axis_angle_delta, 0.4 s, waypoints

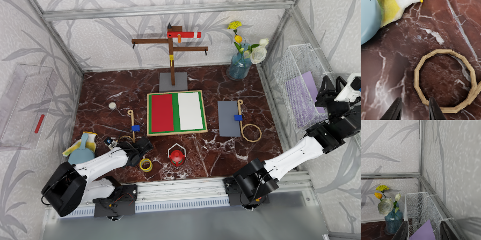R 250 -523 454, 98 -16 11, -17 -99 2, 40. L 180 281 54, 41 49 -77, 78 -63 1, 33. Camera -135 4 987, 45 -2 -89, -7 -100 -1

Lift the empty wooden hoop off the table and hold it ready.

right position: -0.6 0.1 0.3; rotation: 0.63 0.42 -0.65 0.1; gripper: 4.0
left position: 0.0 0.0 0.0; gripper: 3.4
